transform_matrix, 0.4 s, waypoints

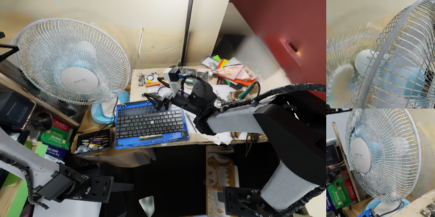R 343 64 187, 41 91 4, 91 -41 -11, 92. L 391 535 335, 77 -51 -38, -59 -80 -11, 93. Camera 22 -11 588, 50 7 -86, 8 -100 -4
right matrix: 0.086 0.907 0.413 0.343 -0.087 -0.406 0.910 0.064 0.992 -0.114 0.045 0.187; gripper: 0.092
left matrix: 0.245 -0.587 0.772 0.391 -0.304 -0.802 -0.514 0.535 0.921 -0.109 -0.375 0.335; gripper: 0.093

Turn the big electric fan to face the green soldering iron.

right matrix: 0.091 0.906 0.413 0.344 -0.083 -0.407 0.910 0.064 0.992 -0.117 0.038 0.185; gripper: 0.093
left matrix: 0.269 -0.669 0.693 0.426 -0.293 -0.743 -0.602 0.492 0.917 -0.041 -0.396 0.308
